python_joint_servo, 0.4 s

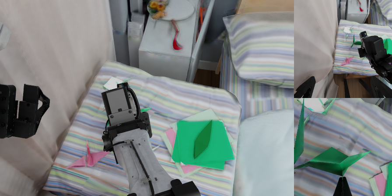R joints 28 110 71 -19 14 4, 433 37 57, 57 2 -82, 27 -95 16, 2. L joints 14 78 113 -87 9 11, 280 182 375, 63 0 -78, 0 -100 0, 93. Camera 103 -55 701, 55 9 -83, 17 -99 0
right.servo_j([0.480, 1.919, 1.240, -0.329, 0.251, 0.076])
right.gripper.move(0.002)
left.servo_j([0.244, 1.364, 1.971, -1.513, 0.159, 0.191])
left.gripper.move(0.093)

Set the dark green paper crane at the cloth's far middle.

right.servo_j([0.240, 2.078, 1.464, -0.350, 0.130, -0.116])
right.gripper.move(0.000)
left.gripper.move(0.095)
